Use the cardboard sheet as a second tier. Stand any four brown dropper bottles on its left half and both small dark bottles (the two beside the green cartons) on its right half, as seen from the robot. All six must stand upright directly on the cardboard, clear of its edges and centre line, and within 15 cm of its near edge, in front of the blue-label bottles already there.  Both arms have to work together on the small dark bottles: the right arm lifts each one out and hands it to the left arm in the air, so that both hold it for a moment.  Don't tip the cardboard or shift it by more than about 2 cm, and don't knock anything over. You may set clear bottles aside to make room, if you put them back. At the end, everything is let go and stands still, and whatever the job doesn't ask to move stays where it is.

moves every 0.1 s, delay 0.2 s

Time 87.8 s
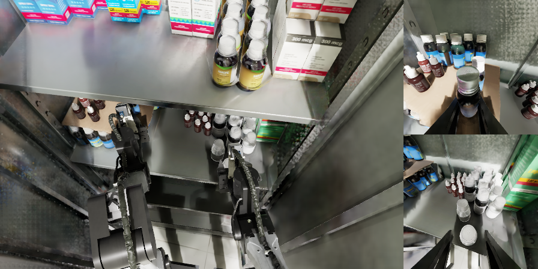C560 R523678328491545589599498511055 L444672364480522595598500520029

L497503499500498500527
L498501499500499500517
L499503499
L500504499
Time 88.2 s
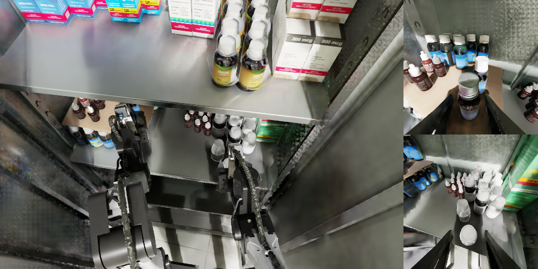C560 R523678328491545589599498511055 L443672364477521595597500523055

L500504499
L500504499
L500504499
L500504499
L500504499
L500503499
L500503500
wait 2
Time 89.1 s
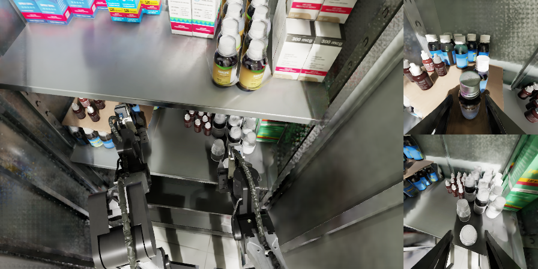C560 R523678328491545589599498511055 L443673363477522595597500523055

hold
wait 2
R499504505503500501500 L502499492
R498507511505500501500 L504499484499500500500
R498515511505500501500 L506498474497500499500
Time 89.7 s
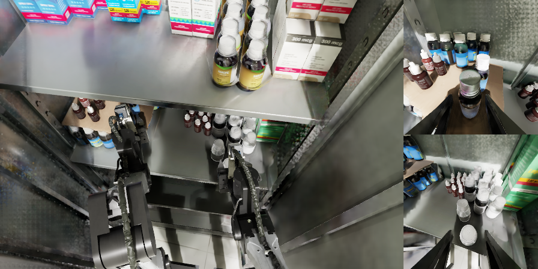C560 R523678329491545589599498511055 L443673363477522595597500523055

R498517510504500501500 L507488469498500500500
R499514507503500501500 L506475469501500500500
R500511505502500501500 L506471470503500501500
R500504503 L505472479503500501500
